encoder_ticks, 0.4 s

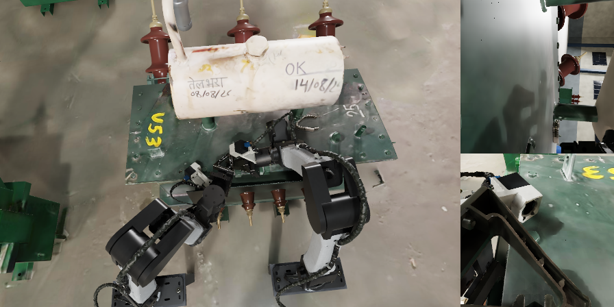R joints 6 114 60 -17 -68 -66, 344 -35 25, 2 94 -35, 100 -4 -5, 15. L joints -45 113 29 67 -21 -94, 350 -30 15, 89 -37 -26, 23 -14 96, 76. Camera 58 -22 803, 38 -2 -92, -10 -100 -1
2120,3343,2727,1858,1272,1294,15,1539,3337,2382,2815,1811,978,76

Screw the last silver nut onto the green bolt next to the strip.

2121,3347,2730,1837,1289,1293,0,1537,3336,2383,2880,1811,975,76
